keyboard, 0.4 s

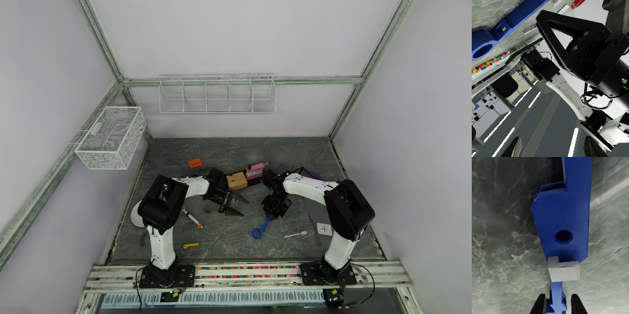R 163 833 339, -14 97 -21, 79 -1 -61, 21. L 38 743 337, 91 13 -40, 39 -62 68, 54. Camera 871, 1 77 64, 100 -1 0

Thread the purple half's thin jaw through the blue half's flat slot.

-
